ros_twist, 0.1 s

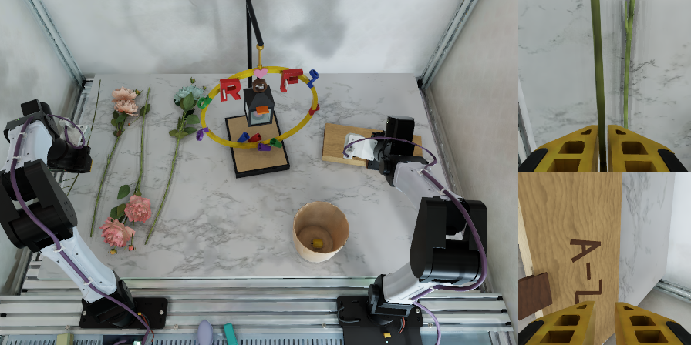R 419 -338 106, 72 -5 -69, 68 -12 72, 11. L 358 454 83, 21 -4 -98, -6 -100 3, 3. Camera -158 -9 950, 50 -1 -87, -1 -100 1

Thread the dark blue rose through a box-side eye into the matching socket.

right_twist: {linear: {x: -0.031, y: 0.195, z: 0.178}, angular: {x: 0.28, y: -0.94, z: 0.93}}
right_gripper: {position: 0.019}
left_twist: {linear: {x: -0.003, y: -0.175, z: 0.199}, angular: {x: -0.27, y: -0.39, z: 0.06}}
left_gripper: {position: 0.000}
